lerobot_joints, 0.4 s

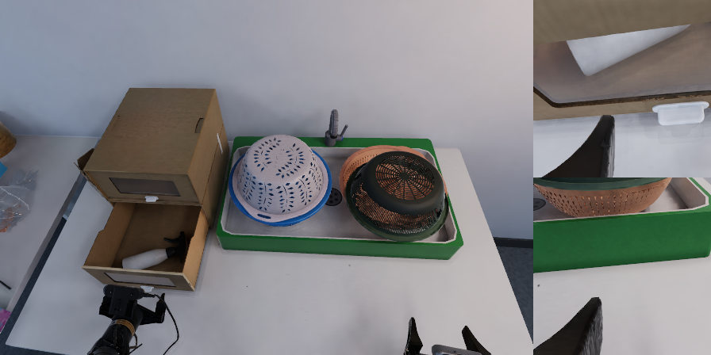R joints -9 -1 0 13 21 -7, 176 -301 141, 95 -7 -31, -8 -100 -1, 100. L joints 49 68 -7 74 -33 -24, 220 401 59, 75 15 -65, -1 -97 -24, 97. Camera -6 -2 889, 60 11 -79, 9 -99 -6
{"right_j1.pos": -8.9, "right_j2.pos": -0.7, "right_j3.pos": 0.2, "right_j4.pos": 12.6, "right_j5.pos": 21.0, "right_j6.pos": -7.5, "right_grip.pos": 100, "left_j1.pos": 49.3, "left_j2.pos": 68.0, "left_j3.pos": -6.9, "left_j4.pos": 73.8, "left_j5.pos": -33.1, "left_j6.pos": -24.5, "left_grip.pos": 97}

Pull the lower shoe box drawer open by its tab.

{"right_j1.pos": -8.9, "right_j2.pos": -0.7, "right_j3.pos": 0.2, "right_j4.pos": 12.6, "right_j5.pos": 21.0, "right_j6.pos": -7.5, "right_grip.pos": 100, "left_j1.pos": 21.5, "left_j2.pos": 53.2, "left_j3.pos": -9.8, "left_j4.pos": 50.4, "left_j5.pos": 2.0, "left_j6.pos": -10.0, "left_grip.pos": 98}
